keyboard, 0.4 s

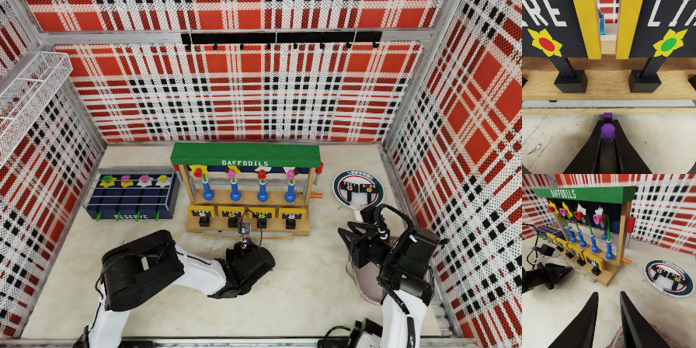R 214 687 386, -51 34 79, 85 2 53, 30. L -52 857 434, 4 51 86, 100 0 -4, 16. Camera 877, -1 77 64, 100 1 0

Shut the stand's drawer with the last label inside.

L> w10 x16
